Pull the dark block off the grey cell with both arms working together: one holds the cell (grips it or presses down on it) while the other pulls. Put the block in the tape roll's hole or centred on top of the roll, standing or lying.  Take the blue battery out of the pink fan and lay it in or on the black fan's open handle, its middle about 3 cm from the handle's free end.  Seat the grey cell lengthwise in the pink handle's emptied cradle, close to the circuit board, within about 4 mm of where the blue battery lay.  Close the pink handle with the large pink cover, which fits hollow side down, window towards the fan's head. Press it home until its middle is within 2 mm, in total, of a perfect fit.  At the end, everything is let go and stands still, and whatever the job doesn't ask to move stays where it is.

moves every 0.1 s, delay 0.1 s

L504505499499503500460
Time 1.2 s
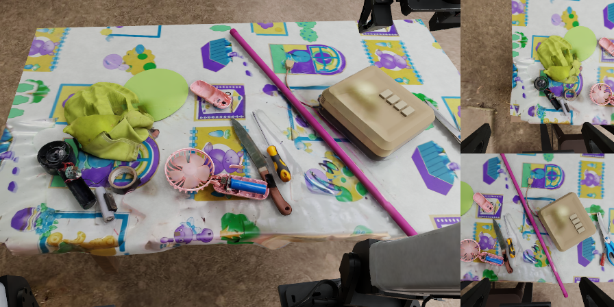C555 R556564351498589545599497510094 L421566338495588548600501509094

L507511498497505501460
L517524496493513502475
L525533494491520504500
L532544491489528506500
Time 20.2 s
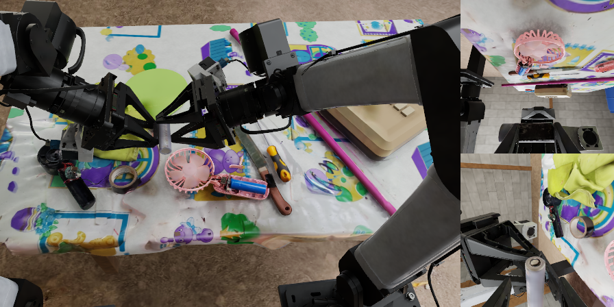C555 R479607339408536484536593505051 L474612340574567509487502599036

hold
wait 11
R500501500499500500491
R500501500499500500491
R500501500499500500482
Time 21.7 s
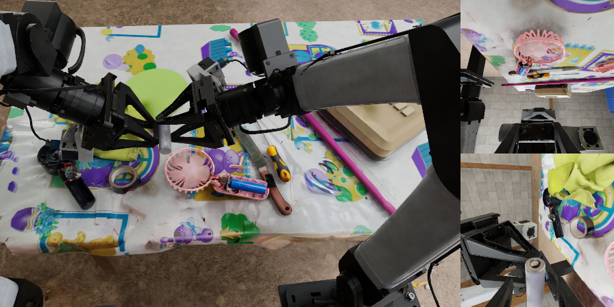C555 R479607339408536484536593505043 L474612340574567509487502599036

R500500500499500500482
R500500500500500500482
R500500499500500500482
R500500499500500500485
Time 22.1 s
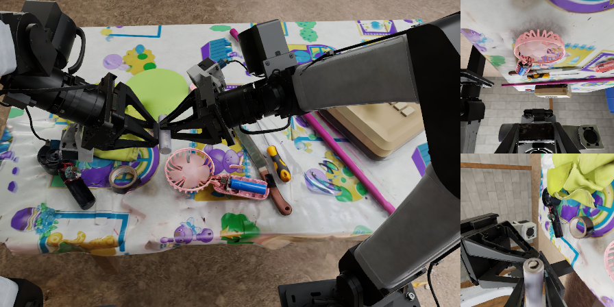C555 R479607339408536484535593505018 L474612340574567509487502599036

R501501500499501499487
R501501500499501499492
R501501500499501499492
R501501500499501499492 L499501500
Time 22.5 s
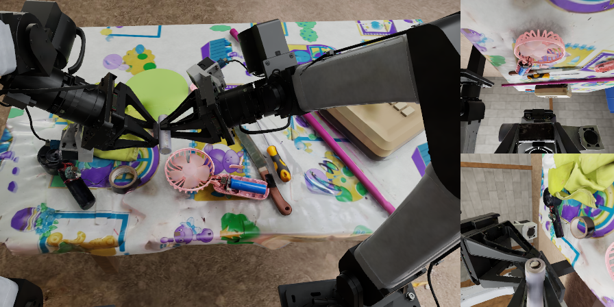C555 R479607339408536484535593505018 L474612340574567509487502599036

L497501500
R503500500 L494502499
R504500500 L490503499
R507500500501500499490 L487504498502501501490
R510499500 L485506498503503501490
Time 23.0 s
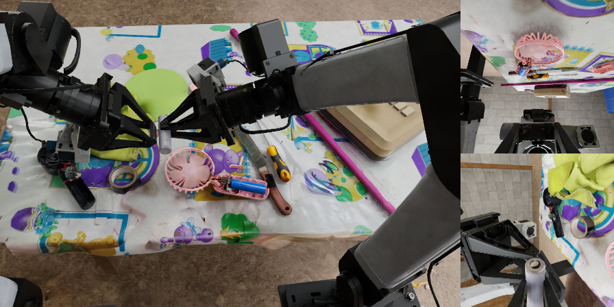C555 R480607339408536484536593504018 L471612340574567510485502599036

R521498500508503495490 L487509496507510505490
R530495500513504492490 L487511495511516509490
R548493500523506485490 L488515495518526514490
R561496500529507479490 L486520495523534520490
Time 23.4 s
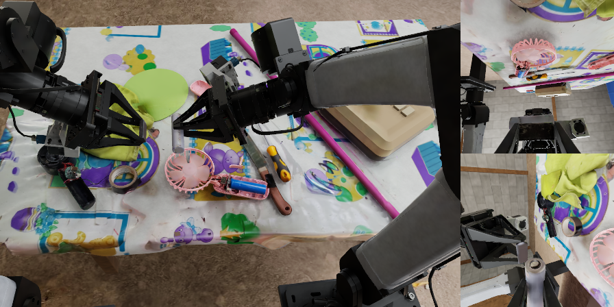C555 R488605341410542493541590511018 L468611341572569511495489599036

R572502498530506471490 L484524495526541523490
R577508494529504465490 L484525495528546526490
R580511492524499460490 L484526494527551526490
R582508492522495458490 L484526493526554526490
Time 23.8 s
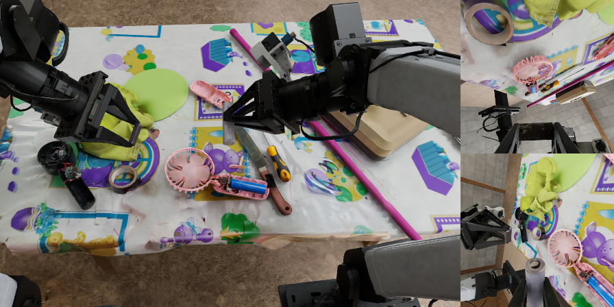C555 R510604343425563518566569531018 L465614341561579507536465587036

R582503493517489456490 L483525494524555525490
R582502491513485455490 L482525494522555525490
R580502488506480457490 L482523495519553523490
R578503486501478458490 L482522496517552522490
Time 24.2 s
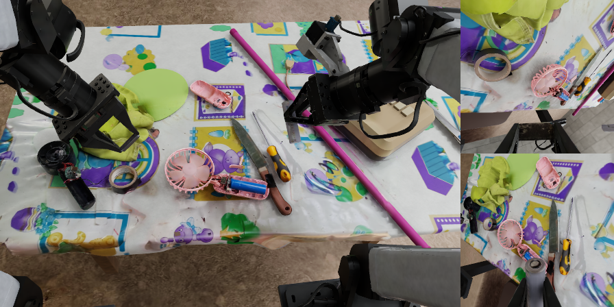C555 R535602345454584529584531545018 L463617341545589502577460549036

R572505485495476463490 L483520496514547520490
R565503484492474466490 L484519496511544518490
R556501485490475472490 L486517497508538516490
R549499486489476476490 L487516498506534514490
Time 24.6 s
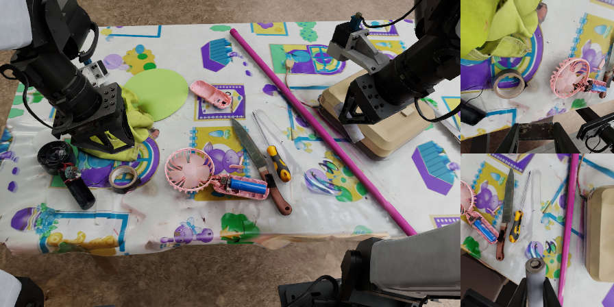C555 R555603346479596521580504560018 L461620340533594499594467508036

R540499485488479481490 L488518498504529513490
R534498486489482485490 L490520498503525511490
R524498486490486489490 L491526498502519510490
R517497487492489492490 L493530499501514508490
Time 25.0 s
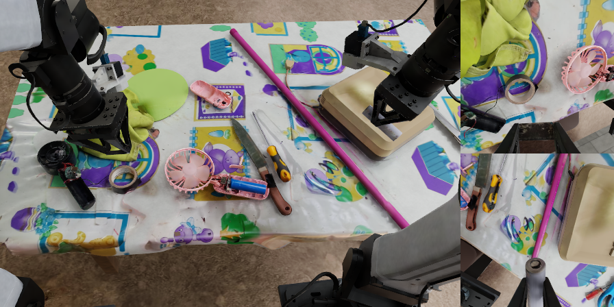C555 R567603346492599512569497572018 L459623339526597498596474486036

R509497488493493495490 L494534497500510507490
R505497489494495497490 L494536496499507506490
R503497490495497498490 L495531497499506505490
R502497490496498499490 L495525498499505505490
